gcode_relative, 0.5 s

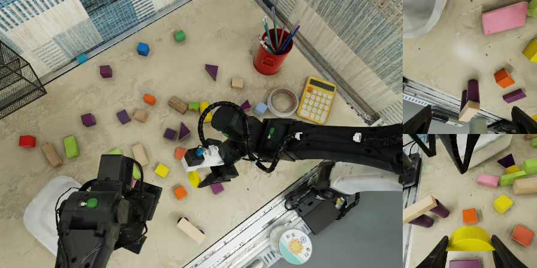R 215 -34 103, 5 82 -57, 96 -20 -21, 52. L 200 118 120, -18 -12 -98, 61 -79 -1, 91. Camera 151 1 762, 22 -15 -96, -57 -82 0

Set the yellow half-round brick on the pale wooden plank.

T1 G91 G1 X-57.8 Y3.3 Z0.4 A6.1 B-4.2 C10.1 S48.2
T2 G91 G1 X0.0 Y0.0 Z0.0 A0.0 B0.0 C0.0 S92.8
